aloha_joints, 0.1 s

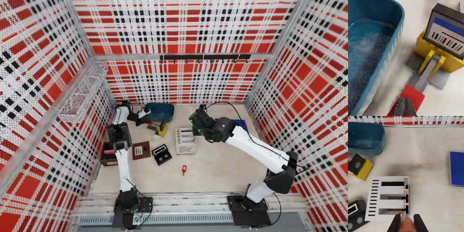R joints 52 92 98 -61 32 39, 312 -52 287, 71 7 -70, 7 -100 -3, 14. L joints 11 144 128 -70 50 85, 515 269 79, 20 -75 -63, -97 -26 0, 0. Camera -138 87 896, 65 -1 -76, -1 -100 0
[0.192, 2.519, 2.240, -1.220, 0.876, 1.477, 0.00, 0.903, 1.599, 1.705, -1.073, 0.555, 0.685, 0.15]

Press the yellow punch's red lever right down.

[0.170, 2.448, 2.247, -1.277, 0.850, 1.434, 0.00, 0.903, 1.599, 1.705, -1.073, 0.555, 0.685, 0.00]
